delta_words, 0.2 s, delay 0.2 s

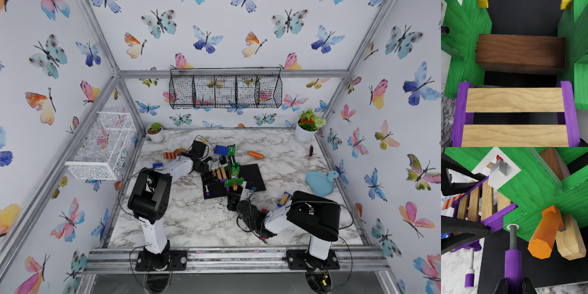R 43 821 381, -46 34 82, 71 69 11, 13. L -22 811 483, 58 80 18, 24 5 -97, 83. Camera 881, 0 78 63, 100 0 0

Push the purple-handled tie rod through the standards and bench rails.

R left 1 away 12 tipaway 3 cw 1 tipleft 2 close 13 L right 0 tipaway 0 close 41
